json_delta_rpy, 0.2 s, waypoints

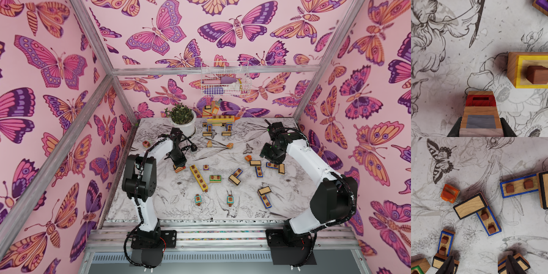R 333 -245 147, 25 5 -97, -48 -86 -16, 48. L 368 202 53, 8 -16 -98, -87 -48 1, 31. Camera -121 59 908, 62 1 -79, -1 -100 -2

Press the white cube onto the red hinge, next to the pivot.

{"right": {"position": {"x": 0.2, "y": 0.1, "z": 0.1}, "rotation": {"roll": 0.0, "pitch": -0.1, "yaw": 0.0}, "grip": 0.54}, "left": {"position": {"x": 1.0, "y": 1.0, "z": -0.1}, "rotation": {"roll": 0.0, "pitch": -0.5, "yaw": 1.0}, "grip": 0.54}}
